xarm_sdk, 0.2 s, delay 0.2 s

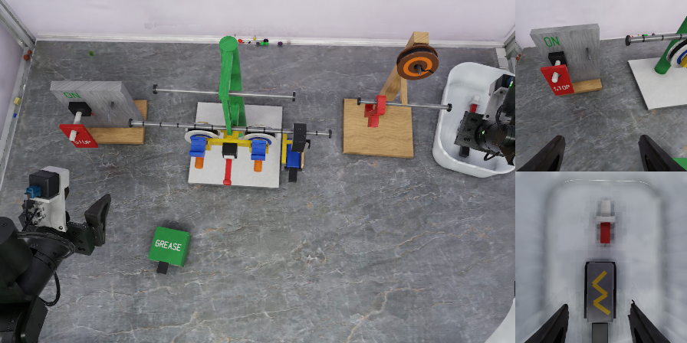R 515 -440 41, 48 -14 -87, -26 -97 1, 50. L 316 297 170, 86 -16 -49, -17 -99 1, 70. Camera 142 2 817, 33 1 -94, 3 -100 0
right.set_servo_cartesian([515.3, -440.2, 41.1, 179.5, -29.8, -15.0])
right.set_gripper_position(463)
left.set_servo_cartesian([316.4, 296.6, 170.4, 178.6, -60.6, -8.7])
left.set_gripper_position(642)

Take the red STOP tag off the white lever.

right.set_servo_cartesian([484.9, -405.6, 155.1, 180.8, -39.8, -9.1])
right.set_gripper_position(466)
left.set_servo_cartesian([368.4, 340.2, 146.3, 181.5, -72.3, -2.4])
left.set_gripper_position(647)
